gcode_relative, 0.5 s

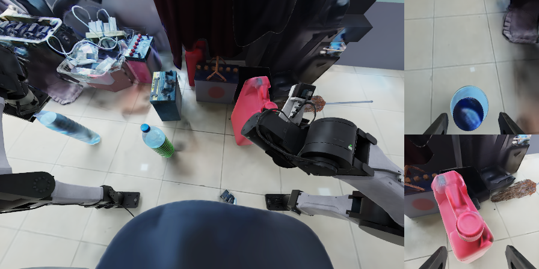R 267 -229 368, 82 -29 -49, -33 -94 2, 67. L 313 614 317, 16 65 -74, 97 -23 1, 57. Camera 51 -4 725, 38 1 -92, 1 -100 -1

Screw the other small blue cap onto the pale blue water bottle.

T1 G91 G1 X0.0 Y0.0 Z0.0 A0.0 B0.0 C0.0 S66.6
T2 G91 G1 X-0.1 Y0.2 Z0.4 A0.0 B-0.1 C-0.1 S55.8
